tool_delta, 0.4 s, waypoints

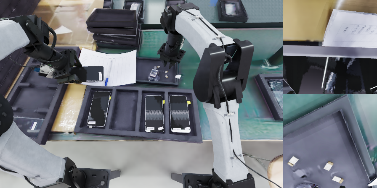R 113 494 422, -1 100 2, 86 2 -52, 23. L -271 439 343, 27 94 21, -13 -18 98, 76. Camera 551, -2 88 48, 100 3 0

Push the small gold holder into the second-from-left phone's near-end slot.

R506502494502502548499 L500500500500500500483
